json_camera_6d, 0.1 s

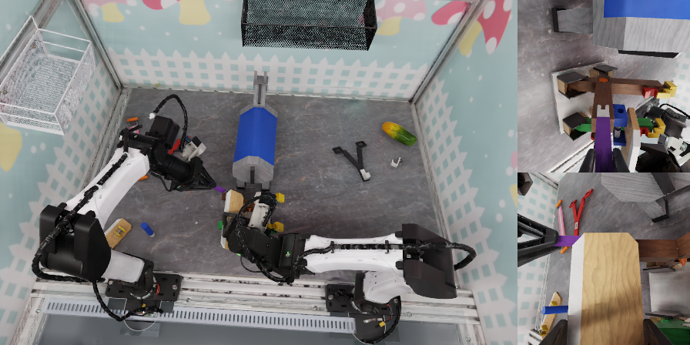R -62 124 836, -48 -35 80, 72 36 59, 56. L -133 34 867, 69 39 61, 72 -31 -62, 12. Camera 944, 1 -49 -87
{"right": {"position": [-0.062, 0.124, 0.836], "rotation": [0.493, -0.867, -0.076, 0.723, 0.360, 0.590], "gripper": 0.056}, "left": {"position": [-0.133, 0.034, 0.867], "rotation": [0.053, -0.869, 0.493, 0.724, -0.306, -0.618], "gripper": 0.012}}

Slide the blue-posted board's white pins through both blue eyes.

{"right": {"position": [-0.062, 0.121, 0.835], "rotation": [0.485, -0.872, -0.067, 0.724, 0.358, 0.589], "gripper": 0.015}, "left": {"position": [-0.132, 0.032, 0.867], "rotation": [0.049, -0.874, 0.483, 0.723, -0.303, -0.621], "gripper": 0.000}}
